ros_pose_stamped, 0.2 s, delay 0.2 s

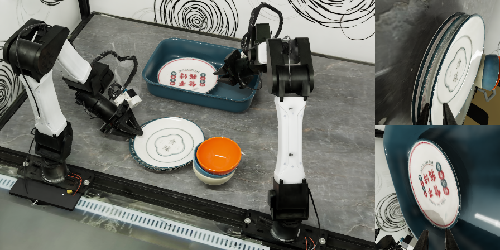R 447 -16 83, 19 76 -63, -16 -60 -78, 18. L 181 149 40, -1 -82 -58, -1 -58 82, 16. Camera -765 -302 1089, 68 22 -70, 31 -95 0
right_pose: {position: {x: 0.4473, y: -0.0157, z: 0.0832}, orientation: {x: -0.894, y: 0.115, z: -0.051, w: 0.429}}
right_gripper: {position: 0.0176}
left_pose: {position: {x: 0.1809, y: 0.1487, z: 0.0396}, orientation: {x: 0.888, y: -0.006, z: -0.001, w: 0.460}}
left_gripper: {position: 0.0156}

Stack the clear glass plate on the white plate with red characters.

right_pose: {position: {x: 0.4290, y: -0.0195, z: 0.1279}, orientation: {x: -0.892, y: 0.111, z: -0.041, w: 0.436}}
right_gripper: {position: 0.0180}
left_pose: {position: {x: 0.1798, y: 0.1488, z: 0.0387}, orientation: {x: 0.888, y: -0.004, z: -0.003, w: 0.459}}
left_gripper: {position: 0.0000}
